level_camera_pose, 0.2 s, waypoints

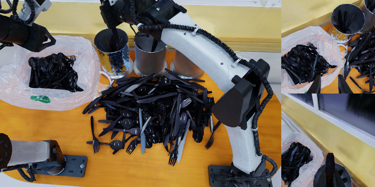R -116 397 524, -62 40 67, 73 1 68, 10. L -279 424 421, 30 80 52, 88 -1 -48, 26. Camera 711, -2 87 49, 100 2 0
R471599381438540567573501568010 L430606355530580552588499452026

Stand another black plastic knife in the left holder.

R470600385437535569573500568000
